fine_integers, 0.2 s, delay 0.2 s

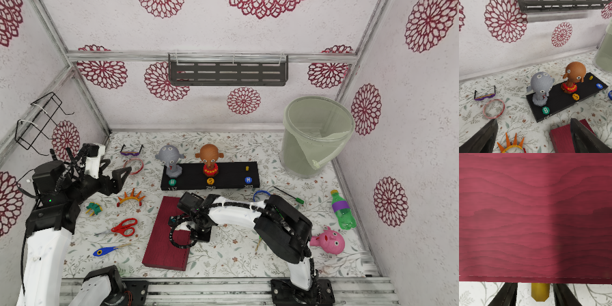R 186 48 30, 2 25 -97, 100 -9 0, 37. L 297 284 305, 86 -38 -34, -39 -92 1, 77. Camera -134 -58 887, 64 -1 -77, -1 -100 1
18643,4793,2997,-21888,-19911,-2727,3731,29691,28375,30486,23416,-4683,16425,7676

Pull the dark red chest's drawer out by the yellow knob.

18989,4905,2710,-22096,-19770,-2929,512,29683,28355,30475,23424,-4687,16427,7702
